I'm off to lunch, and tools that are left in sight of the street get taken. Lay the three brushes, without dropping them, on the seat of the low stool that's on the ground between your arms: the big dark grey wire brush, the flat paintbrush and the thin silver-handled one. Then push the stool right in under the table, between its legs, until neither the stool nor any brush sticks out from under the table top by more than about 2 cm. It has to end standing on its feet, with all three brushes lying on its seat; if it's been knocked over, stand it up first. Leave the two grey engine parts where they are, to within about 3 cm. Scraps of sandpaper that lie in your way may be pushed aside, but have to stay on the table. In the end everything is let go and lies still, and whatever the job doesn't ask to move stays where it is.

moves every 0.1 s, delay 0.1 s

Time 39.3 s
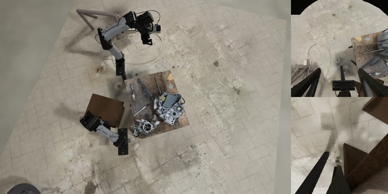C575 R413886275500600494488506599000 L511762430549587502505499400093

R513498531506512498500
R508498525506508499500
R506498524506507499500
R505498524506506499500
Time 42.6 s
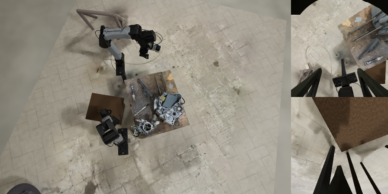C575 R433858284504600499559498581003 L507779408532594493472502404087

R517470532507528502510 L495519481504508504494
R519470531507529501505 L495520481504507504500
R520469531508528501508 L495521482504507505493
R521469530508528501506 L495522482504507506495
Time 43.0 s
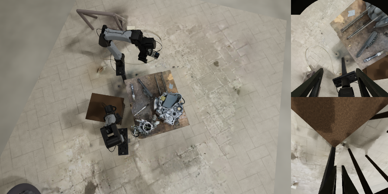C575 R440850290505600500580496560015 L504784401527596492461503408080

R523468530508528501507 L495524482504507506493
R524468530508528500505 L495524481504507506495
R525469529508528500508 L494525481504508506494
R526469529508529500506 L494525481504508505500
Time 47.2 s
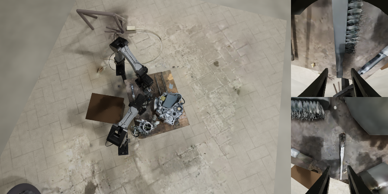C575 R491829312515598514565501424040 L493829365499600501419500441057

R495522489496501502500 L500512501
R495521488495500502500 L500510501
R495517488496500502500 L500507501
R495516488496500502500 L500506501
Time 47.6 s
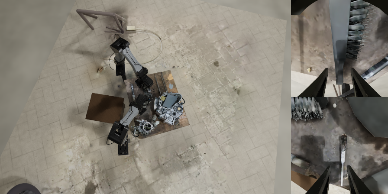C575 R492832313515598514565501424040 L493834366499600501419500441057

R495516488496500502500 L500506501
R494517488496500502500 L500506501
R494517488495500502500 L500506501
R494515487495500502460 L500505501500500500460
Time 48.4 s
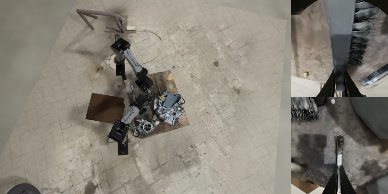C575 R492835313514598513564501423008 L493837366499600501419500441020

R494511488496500502493 L500501500500500500481
R494510488496500502493
R494510488496500502493
R494510488496499502493
R494510488496500502493
R494510488496500502493 L500486501
R494510488496499502493 L499471501
R494510488496499502493 L501468499
R494510488496499502493 L497465504498501498490
R494510488496500502493 L491464510497502497490
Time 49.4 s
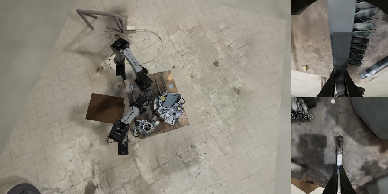C575 R492835313514598514564501423008 L490834368495600505419499441020

R494510488496500502493 L485462517498503498490
R494510488496500502493 L489472511498503497490
R494510488496499502493 L480483511499504498490
R494510488496499502493 L471489511501505499490
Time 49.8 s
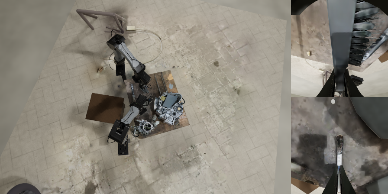C575 R492835313514598514564501423008 L485826373495600505417499444020

R494510488495500502493 L462488514502506500490
R494510488495500502493 L474488509500503498490
R494510488496500502493 L474489502499502497490
R494510488496499502493 L469489496499503497490
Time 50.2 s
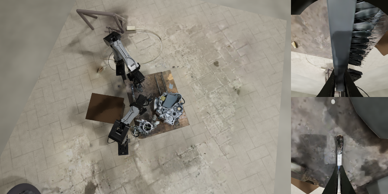C575 R492835313514598514564501423008 L474825376494599508413498451020

R494510488496499502493 L461489494499505497490
R494510488495499502493 L473490496498502497490
R492498486495500502493 L473491494497501497490
R490486485495500502493 L469491490497501497490
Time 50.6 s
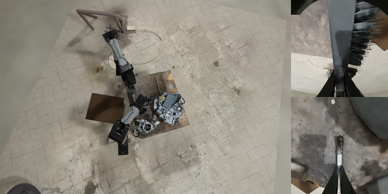C575 R492835313514598514564502423008 L463824374496600509408500460020

R489474485497499502493 L463491488496503497490
R484468501501496500493 L462493487496502498490
R480464517506492499493 L462494486496502498490
R475463526509489499493 L461495484495502499490
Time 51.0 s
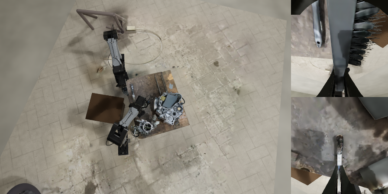C575 R488832306510599505565498424008 L451823371499600508405501470020

R480470522508492499493 L474495487496499500490
R474478519507490500493 L476499485496499500490
R467483519507488501493 L472502480497500500490
R458484520507485502493 L466503476496503500490
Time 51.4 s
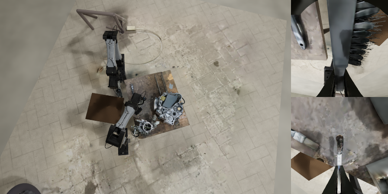C575 R480827312508599510573501431008 L440825367500600506403501477020

R467485515506489502493 L475499480496501500490
R466487509506489502493 L476499475495500501490
R462488505506488502493 L474503470495501501490
R454489502506486502493 L469508467496503501490
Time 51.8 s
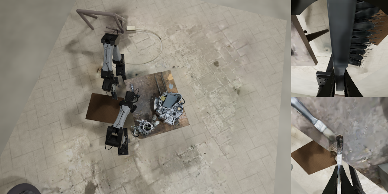C575 R469825315504599514581505442008 L431829363501600507401502483020

R465493499505489502493 L477503475496502501490
R468501495504490503493 L477505474496501501490
R468507493504488504493 L475508470495502501490
R462511490504485505493 L471513466496504501490
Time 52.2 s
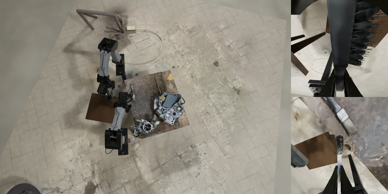C575 R458826315500598518588509453008 L424836357502600507401502489020

R470507492504488504493 L479507475497502501490
R476515493503488504493 L479507474496502501490
R480524496503488503493 L476510470496503502490
R479533493502486503493 L471515466496504502490
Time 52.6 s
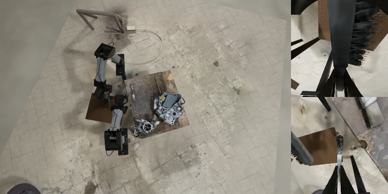C575 R450831314494597522591515462008 L417843351502600507400503495020

R483527491499488503493 L478509474497503501490
R482529491497488500493 L477508474496503501490
R479530498498489498493 L473509470495504502490
R476537498496488497493 L468515466495505502490
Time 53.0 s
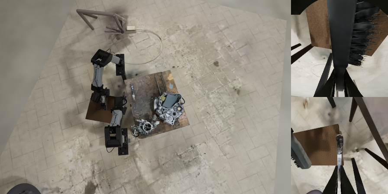C575 R445841314489597523594517472008 L411850345503600507400503500020

R484528495496492496493 L476509475496504502490
R482526497497494494493 L475509476496504502490
R478526501498494491493 L472511473496505502490
R474531502497495490493 L466516469495507502490
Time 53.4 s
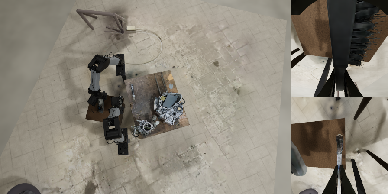C575 R438852314490598518597514480008 L404857339502600506400502505020

R482520505499497491493 L474511476496505502490
R485518513503499493493 L478513480496504502490
R485519515504500493493 L479515480496503502490
R485523510503499493493 L480517480496503502490
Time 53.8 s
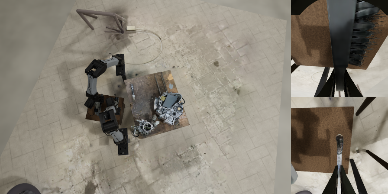C575 R432862313497599514599506484008 L397865335502600504401502511020

R487520507502499494493 L482515484497503501490
R490513509503500495493 L484508485497503501490
R493510510503500497493 L487505484496502502490
R495508510504500498493 L490504485496501502490
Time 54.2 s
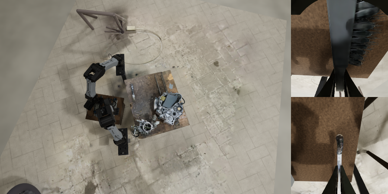C575 R429870313501599513599501485008 L393873333502600505401502514020

R496507508503499498493 L492503487496500502490
R496507506502499498493 L493503489497500501490
R496506506502499498493 L493502489497500501490
R495506507503499499493 L493502490
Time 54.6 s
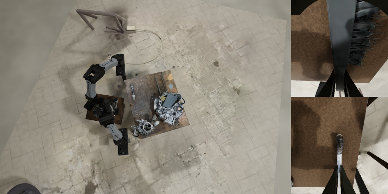C575 R429873314502599513599500484008 L393876333502600504401501515020

R495504508503499499493 L492501489497500502490
R495503507502498499493 L492499488497500502490
R495502506502498498540 L493499490498500501540
R494500508503498499540 L494499490498500501540
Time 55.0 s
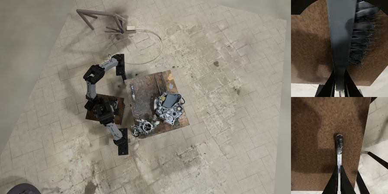C575 R429876313502599513599500484014 L393878332501600503401501515026

R495499508503498499531 L494498491498500501531
R495498507503498499507 L494497492498500501505
R495498506502498499500 L494497492
R495498506502498499500 L494497492
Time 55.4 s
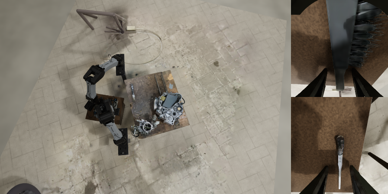C575 R429876314502599514599500484051 L393878332502600503401501515062

R495498506502498498500 L495497493
R496498505 L496498496
R498499503 L498498498
hold
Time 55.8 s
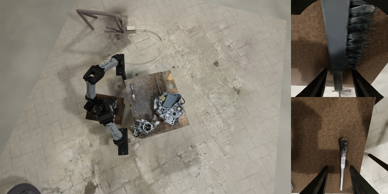C575 R428875316502599516599500486052 L391877330501600501401501515062

hold
hold
hold
hold
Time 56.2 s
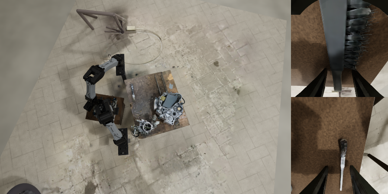C575 R428875316503599516599499486052 L391877330501600501401501515062

R500489498 L500488500
R499477496 L500477500
R503456504501499501500 L492466499499506500500
R506438516503498502500 L481454493497513502500
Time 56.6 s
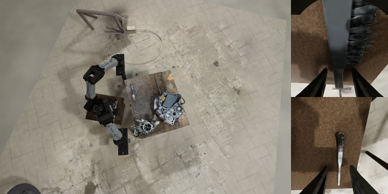C575 R429873312506599511599496486052 L392877332503600505401502515062

R511440526503496503500 L474456487494518504505
R514448534504495504500 L473464486493519504505
R517456531502494504500 L479475491495519503500
R510469520502494504500 L487481495497514501500
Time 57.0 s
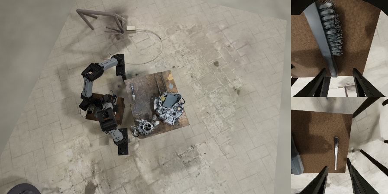C575 R433857317506599509599495489052 L386869331502600504405501530066

R510468522503493504500 L487483494497514501509
R513464521502493504500 L486485494498515501509
R517458527502493504500 L484487495498517501500
R511465525505495504500 L489491497498514501500
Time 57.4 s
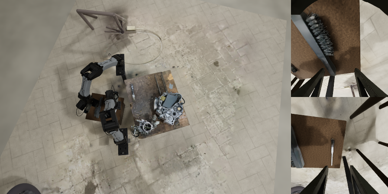C575 R438849321506600504600494494052 L381866331502600503410501543075

R513467524505494504500 L490495499499514500509
R517466521502493504500 L491498501500515499509
R523460526502493504500 L487498499499517499500
R516469523504494504500 L491500501500514498500
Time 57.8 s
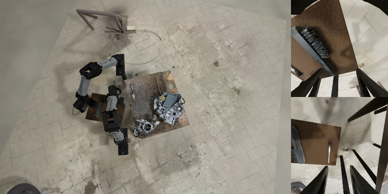C575 R444839327505600503600495499052 L376864330501600501416500555083

R518475521502494503500 L493502502500514498509
R523477518499493503500 L493502500500515498509
R530475525500493503500 L490502500500517498500
R522484519501494503500 L493501500499514498500
